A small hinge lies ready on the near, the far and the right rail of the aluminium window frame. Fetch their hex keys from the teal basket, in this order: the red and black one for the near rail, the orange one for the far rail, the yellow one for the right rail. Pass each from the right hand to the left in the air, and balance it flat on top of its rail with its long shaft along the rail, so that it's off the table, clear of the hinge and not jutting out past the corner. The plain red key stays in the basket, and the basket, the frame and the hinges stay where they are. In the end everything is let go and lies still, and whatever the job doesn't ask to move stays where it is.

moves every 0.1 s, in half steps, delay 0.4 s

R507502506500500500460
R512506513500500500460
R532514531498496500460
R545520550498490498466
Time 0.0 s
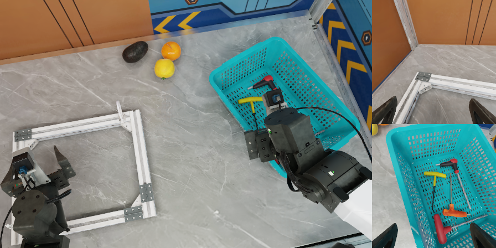C569 R553656307498576565596483522094 L411664290453524585588514545093

R535518546500488498476
R528518549500482498492
R530518553502476500500
R539522566500474500500
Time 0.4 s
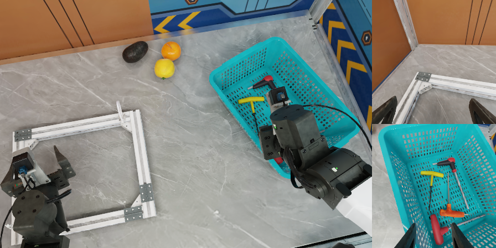C569 R558658310500577564596483521029 L411664290453524585588514545093

R526514551502478498500
R518514551504474499500
R517512557506472499500
R533520568506472501500
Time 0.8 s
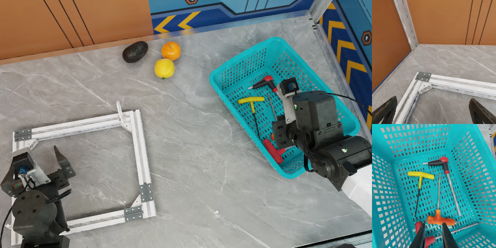C569 R567663317498579561595483525022 L411664290453524585588514545093

R526510559506478499500
R511506553510476500500
R502504549512476501500
R502512547510478502500
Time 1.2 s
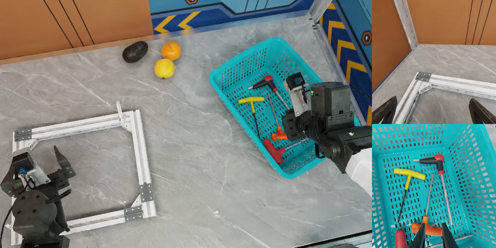C569 R574670322494582557593483534022 L411664290453524585588514545093

R507516542508482502500
R506508540510484502500
R498500536512486502500
R495496532512490502500
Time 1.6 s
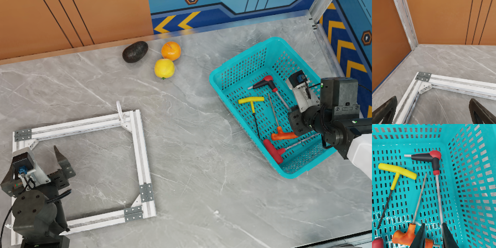C569 R577676327490583555589483542022 L411664290453524585588514545093

R494498527510492502500
R495502523508492502500
R498508520506492501500
R499508516506494501500
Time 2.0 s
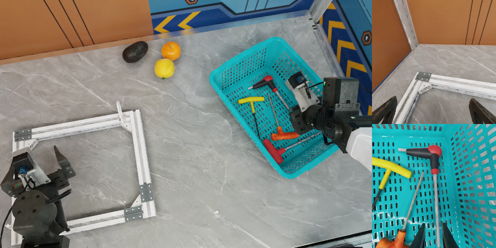C569 R579680329487583555587483546022 L411664290453524585588514545093

R499506514506494501500
R496502511505496503500
R496504507
R497506505
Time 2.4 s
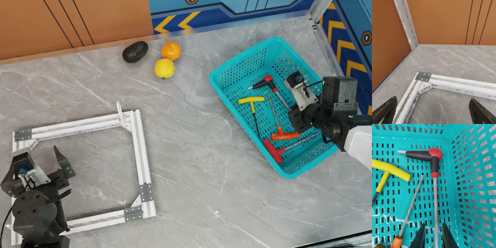C569 R579681331487582556586482548022 L411664290453524585588514545093

R497506503
R497504503
R497504503
hold
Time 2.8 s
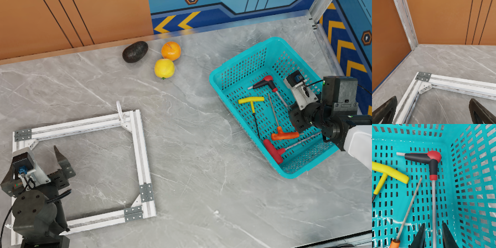C569 R579681332486581557586481548022 L411664290453524585588514545093

hold
hold
hold
hold
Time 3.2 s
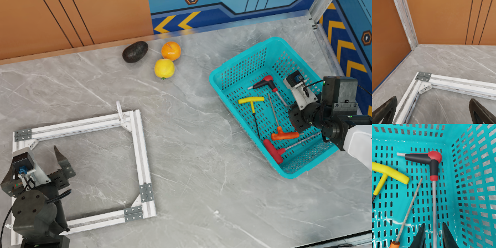C569 R579682332485581557586482549022 L411664290453524585588514545093

hold
R502508500
R504516501
R506528501498498498500
R508530502
R505526503
R505520505
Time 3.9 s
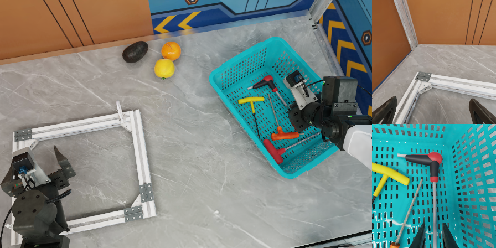C569 R579682332484580557586482549022 L411664290453524585588514545093

R503514505
R503514505
R503514505
R501516504
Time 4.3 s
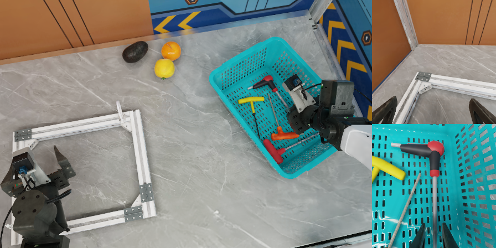C569 R580688332485581556585482549022 L411664290453524585588514545093

R501510504
R500506502
hold
hold
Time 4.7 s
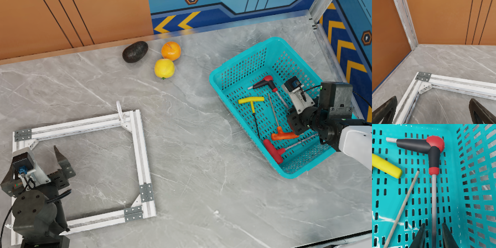C569 R580690333485581556585482549021 L411664290453524585588514545093

hold
hold
R500504498 L504498501500500500460
R500504500 L510494500500500500460
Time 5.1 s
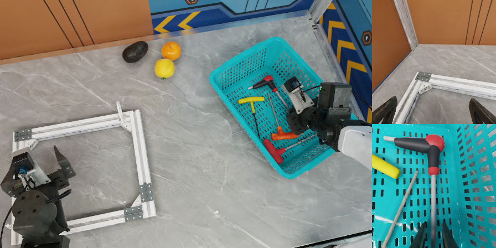C569 R581691333485581557585481549021 L411664290453524585588514545093

R500504500 L524486501498502502462
R500504498 L538476502498504502481
R500504498 L550462504495510505490
R500504498 L554452507492514507500
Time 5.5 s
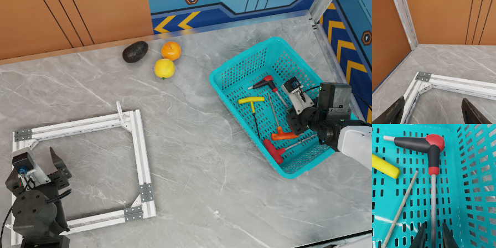C569 R580691333484581557585481550021 L411664290453525585588514545055

R500504498498500500478 L558452508490518508500
R500504498498500500478 L560458505485520511500
R500502498498500500493 L563466503481522512500
R500502498498500500495 L565468503479524514500
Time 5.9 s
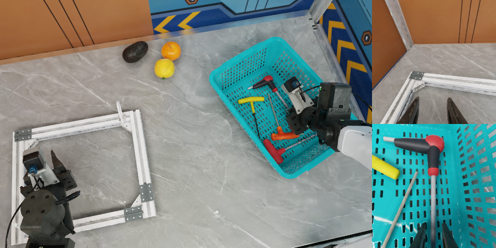C569 R580691333484580557585481549021 L419661291458526587591516539036

R500498498498500500495 L565466503479526514500
R500496498498500500495 L565466502479526512500
R497482495 L567466502479528512500
R495468495 L569466500479528512500
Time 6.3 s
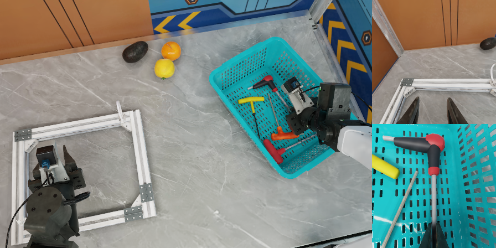C569 R580691333484581557585481550006 L429654292467529590594522527036

R488440491504498501495 L567466500479528512500
R484412488508496502495 L564466499481526512500
R485406495512496501495 L548474496484522509500
R473394500520492502495 L542476495486520509500
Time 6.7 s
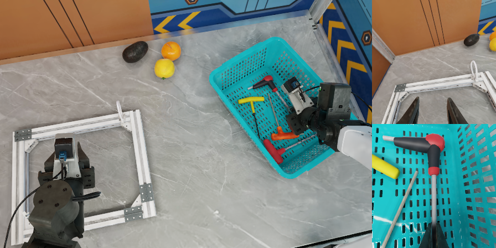C569 R580691333484581557585481550006 L440649293477535591595529512036

R463390500522490503495 L542478497486518509500
R455380501526488503495 L547472498488520508500
R464398505523492505495 L535476499492516507500
R457400501525492505495 L535484501491514506500
